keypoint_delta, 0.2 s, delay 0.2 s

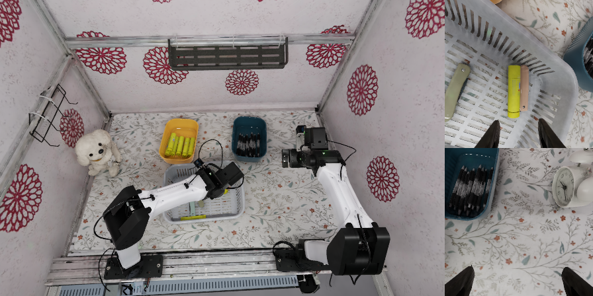R 289 756 464, -2 83 56, 100 -1 5, 91. L -14 835 398, 0 84 53, 77 -34 54, 41. Camera 951, 1 83 55, 100 -1 0

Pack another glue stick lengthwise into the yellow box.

R500500500495500500504500500 L504505495510497502503502498
